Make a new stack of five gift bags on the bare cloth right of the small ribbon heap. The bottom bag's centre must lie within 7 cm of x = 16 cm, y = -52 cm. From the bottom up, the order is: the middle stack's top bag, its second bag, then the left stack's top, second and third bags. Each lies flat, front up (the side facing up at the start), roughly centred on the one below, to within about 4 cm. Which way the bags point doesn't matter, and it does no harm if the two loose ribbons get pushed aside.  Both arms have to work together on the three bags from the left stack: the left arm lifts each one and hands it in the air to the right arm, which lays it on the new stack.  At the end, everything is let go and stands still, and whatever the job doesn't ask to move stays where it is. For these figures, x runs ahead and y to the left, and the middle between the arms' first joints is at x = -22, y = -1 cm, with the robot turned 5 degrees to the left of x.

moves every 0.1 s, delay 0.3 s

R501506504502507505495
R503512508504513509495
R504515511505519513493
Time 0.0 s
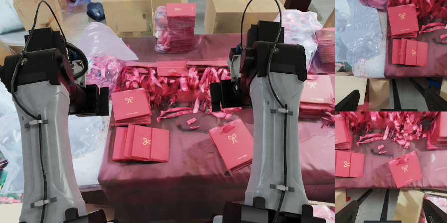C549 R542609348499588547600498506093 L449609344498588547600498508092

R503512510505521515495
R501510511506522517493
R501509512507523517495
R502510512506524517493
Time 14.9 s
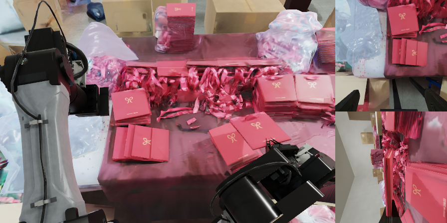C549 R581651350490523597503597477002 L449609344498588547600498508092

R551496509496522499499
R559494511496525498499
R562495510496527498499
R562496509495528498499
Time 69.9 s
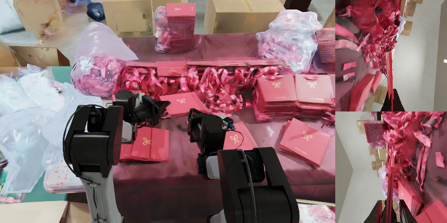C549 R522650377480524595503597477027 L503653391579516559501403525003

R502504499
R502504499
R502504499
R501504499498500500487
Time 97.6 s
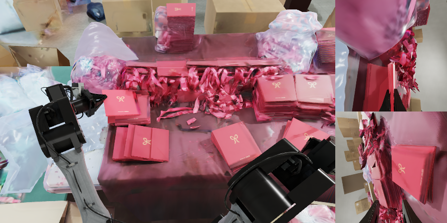C549 R619655345557545569471589466034 L437668414568526568531405505005

L505477499499501499500
L504479500
L503480502
L502478504504501502497
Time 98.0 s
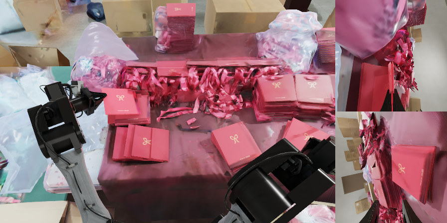C549 R619655345557545569471589466034 L437665413569526568530405505004

L502478504504501502497
L502478505505501502497
L502477505505501502497
L502479505505501501497
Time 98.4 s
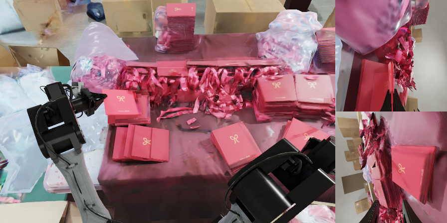C549 R619655345557545569471589466034 L438666413569527567529405508004

L503484503504501501497
L503493501
L502500500
L501503500
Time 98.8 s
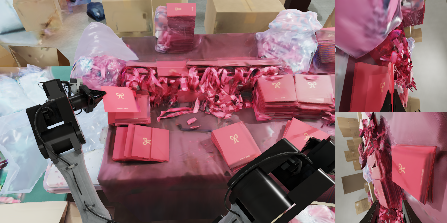C549 R619655345557545569471589466034 L437661414569526568531405505004

L501502500
L501503500
L501503499
L501503499
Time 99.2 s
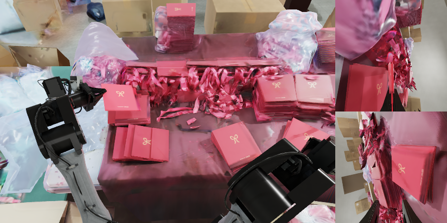C549 R619655345557545569471589466034 L438659414569525568531405504004

L501503499
L500503499
L500504500
L500504500
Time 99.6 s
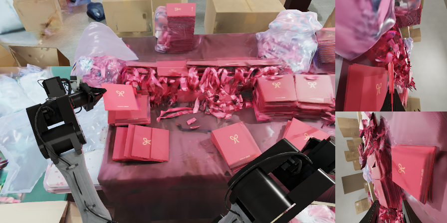C549 R619655345557545569471589466034 L438659414569525568531405504004

L500504500
L500504500
L500504500
L500503500
L500503500
L500503500
R485500501500496500500 L512501494496500496497
R470501503501491500500 L523498489493500493497
R458500504502488499500 L534497482489500489497
R465493507502488497500 L528491484491499491497
R464491509502487496500 L527481486492498490497
R460492508502486496500 L529478486491497490497
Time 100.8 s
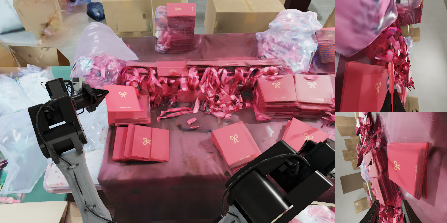C549 R615657344555547570469588465034 L442661413570524567527404506004

R452495508502483497500 L536480483488498487497
R464495506502487497500 L528486487490498490497
R465493507502486496500 L527489487490497490497
R461492507502486496500 L529491485490496491497
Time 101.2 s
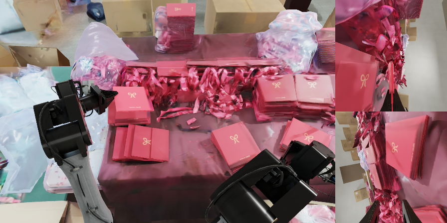C549 R603656346547544577474590464034 L452658409573521565518402511004

R456489508503484495500 L536491483488496490497
R454489508503483495505 L540491484489496491497
R454490508503483495505 L539494484490495493497
R454491508503483496500 L536498484491494493497
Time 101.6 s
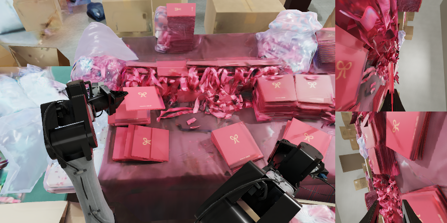C549 R592655347537542583480591463034 L464655405576518562509402517004

R455491507503483496500 L535502485492494495497
R455492507503483496500 L534504485493494497497
R455492506503483495500 L534505486494494498497
R455493506503484495500 L534501490497494499497
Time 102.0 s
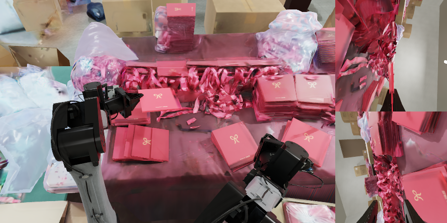C549 R578652350525538589489593464038 L479653400578516561503403522004

R455493505503485495500 L535497493499493500497
R458494505503486495500 L532496495500493500497
R459494504502487495500 L516495498500493500497
R458495505502487496500 L501497500499493500497
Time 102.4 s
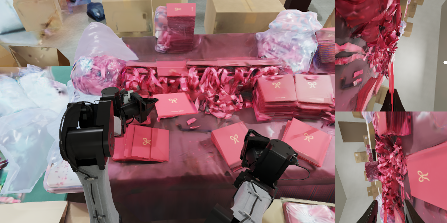C549 R564649352510534594498594466038 L493655396579517559501403525004

R461495504502489496500 L492498501499493501497
R463496504502491496500 L492497500499494501497
R463496505503494496500 L493497499499494501497
R466497505503496496500 L494497499500496500497
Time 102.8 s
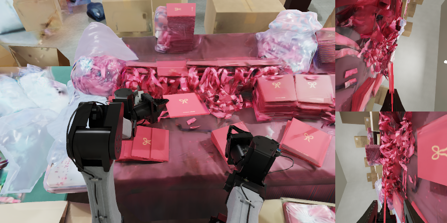C549 R549647354494530595506595470038 L501655395578516560501403525004

R468502505501500497500 L496500499
R472506505499503498500 L497502499
R477509505497505498500 L498500500
R487508505498507498500
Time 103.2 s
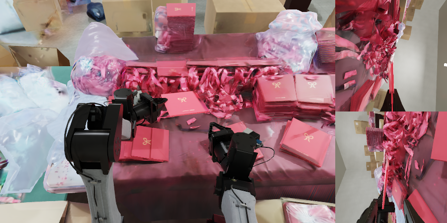C549 R534646356483528594514596474038 L500654395575517563501403525004

R496503509500508499500
R502496512502507499500
R503493513503506500500
R502489513504504500500
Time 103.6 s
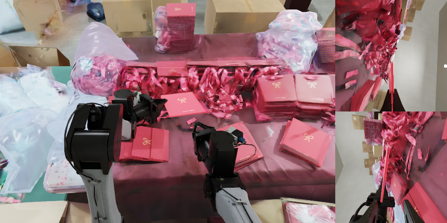C549 R524647358481529594516595473038 L500654395575517564500403526004

R500485512504502500500
R499481512505502500500
R498477514507501500500
R498478514507501500500
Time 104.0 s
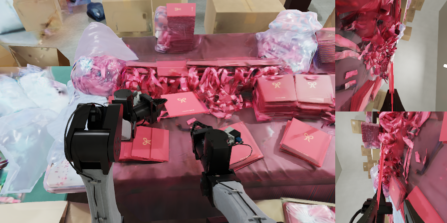C549 R524650361486531594515594471038 L500654395575517564500403525004

R498480512506501500500
R499481510505501500500
R499481508505501500500
R499482507505501500500
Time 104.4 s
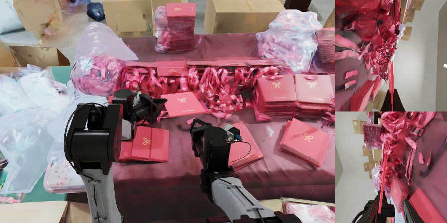C549 R524649363486530594515595473038 L500654395575517564500403525004

R500483507505501500500
R500483507505501500500
R499484507504501500500
R500486505503501500500
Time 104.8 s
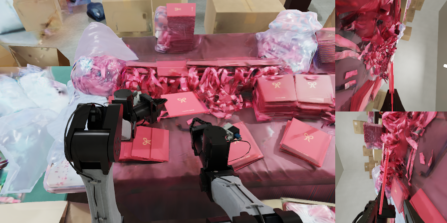C549 R524649363486529595515595473038 L500654395575517564500403525004

R500492503
R500497501
hold
hold
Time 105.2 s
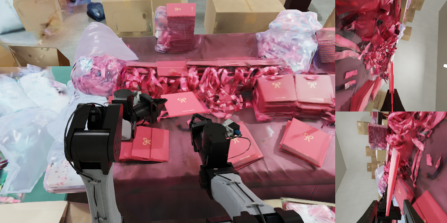C549 R523645365486526596515596476038 L500654395575517564500403525004

hold
hold
R498502505500501504500
R497506511499502508500
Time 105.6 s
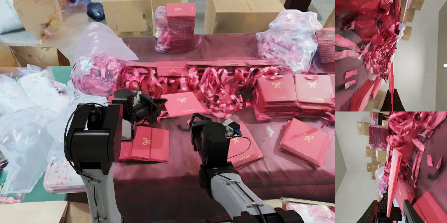C549 R523645365487526596515596476038 L500654395575517564500403525004

R496510516498502511500
R496513517496503513500
R496511517497502509495
R497508516498501506495
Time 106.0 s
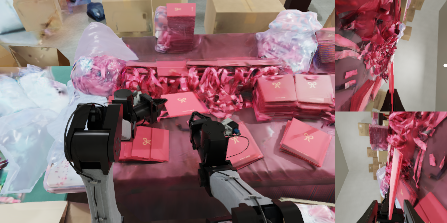C549 R523645368487525596511597476038 L500654395575517564500403525004

R498506514
R499504509
R499504507500500501492
R499504507500500500492
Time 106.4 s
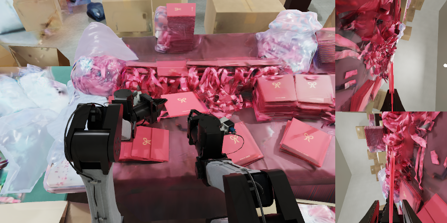C549 R522648373486526595502596474034 L500654395575517564500403525004

R499505508
R499505509
R499505509
R499505507
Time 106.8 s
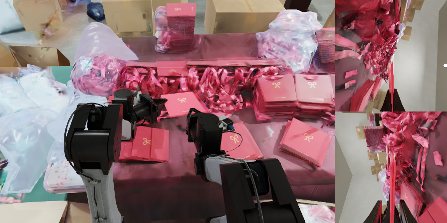C549 R521648376486526595501596474027 L500654395575517564500403525004

R500505503500500500487
R500503501500500500487
R500503500500500500493
R500504500
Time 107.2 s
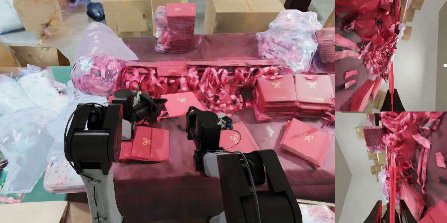C549 R521649378486526595501596474027 L500654395575517564500403525004

R500504500
R500505500
R500504499499500500487
R500503499499500500487
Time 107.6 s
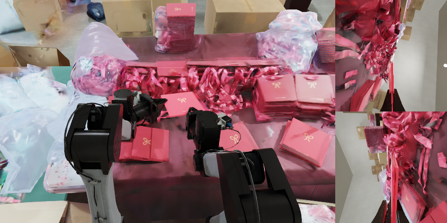C549 R521649379486525596501597474014 L500654395575517564500403525004

R500503499
R500503499
R500503499
R500503499
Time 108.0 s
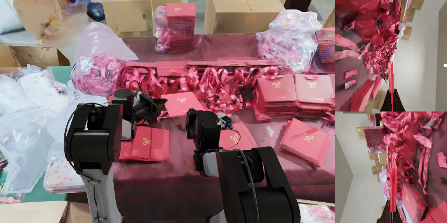C549 R521649379486525596500597475003 L500654395575517564500403525004

R500503499
R500503499
R500503499
R500502499
R500502499
R500502499
R500502499
R500502499
R500502499
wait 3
L500500500500500500517
L500500500500500500517
L500500500500500500512
R500497500
R500498500
R500498500
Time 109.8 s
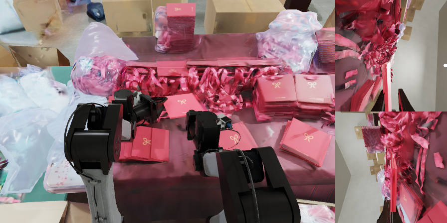C549 R521650379486527595501596473003 L500654395575517564500403525020

R500498500 L488497492499500501511
L476495483498500501511
L467494475498500501505
L477498481
R514502492499503501498 L480500492498499503500
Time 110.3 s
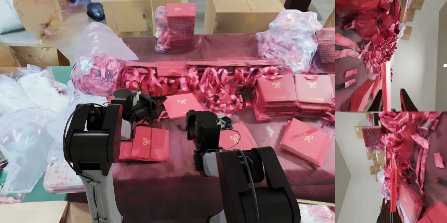C549 R521650379486527595502596473003 L500654394575517564500403526025

R527503485497506500498 L477500502496496506500
R537502480497508500498 L472495508497494508500
R530495485500506500498 L474487513503494508500
R530493487500506500498 L473486516503493510494
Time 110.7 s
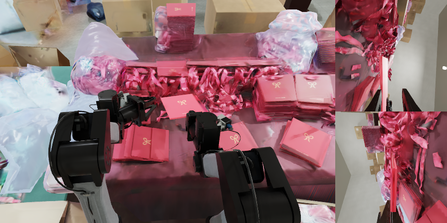C549 R522651377487528595502596472003 L489651389573520565500405530030

R533494487499506500498 L471495516498491510494
R536493487500507500498 L468499516497490511500
R536490488501507500498 L466503518496490512495
R536491487500506500498 L465509518493490512495
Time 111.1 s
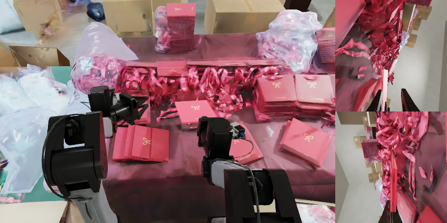C549 R532652372496531595499595469003 L483650390569527567503406535028

R535490488500506500498 L466511519493490512500
R534485491502506499498 L466512519493490512495
R534480494503505499498 L466515517492490512495
R537474496504506498498 L465518517491490511500
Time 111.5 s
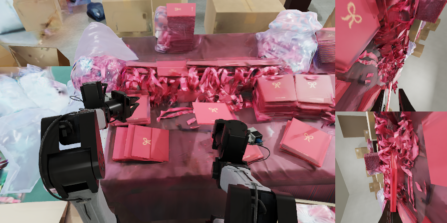C549 R547650368509533594495595468003 L473651393559541569507412546020

R526472500505503498498 L473518514493492509500
R527474501505503498498 L472518514493492510495
R533482499502504499498 L470519513490492510495
R539488496500506500498 L465519515490491511500
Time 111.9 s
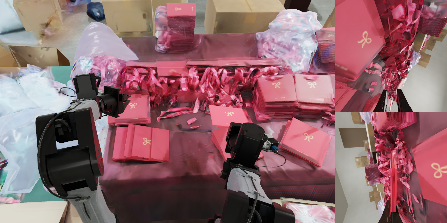C549 R559650364519535592492594466003 L464651396549551571511416553016

R541488497500506500498 L462518516490490511500
R541487497501506499498 L462520515489489512500
R541485498501506499498 L463520514489489511500
R541486498501506499498 L462522514488489512495
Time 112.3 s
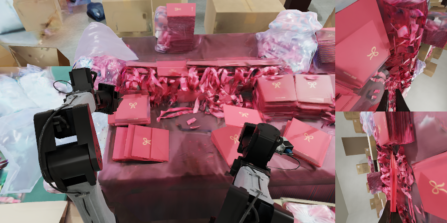C549 R571649361526536590488593466003 L457653399540560569513421561011

R543486498501506499498 L460523513488489512495
R543488498500506499498 L460524513488490512500
R544489499500506500498 L462530510489491510496
R545489499500506500498 L464535508491492509500
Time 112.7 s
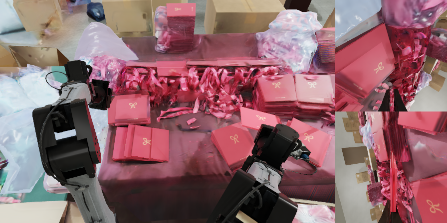C549 R584649358535538585484592465003 L447654402527570566513429569005

R544490499500506500498 L467540505491493508500
R544490498500507499498 L475542501492496506500
R546490497500508499498 L482540499494498505500
R548491496499509499498 L487540497496500503500
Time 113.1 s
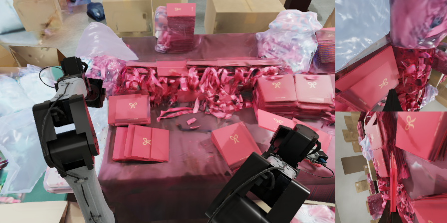C549 R598651356543542580478591464003 L438658405517576563512435575000

R548492495499509499498 L491538494495500502500
R545491495499508499498 L495538490492500501500
R540491495499507499498 L497533492492500500500
R535490496500506498498 L497530494493500501500
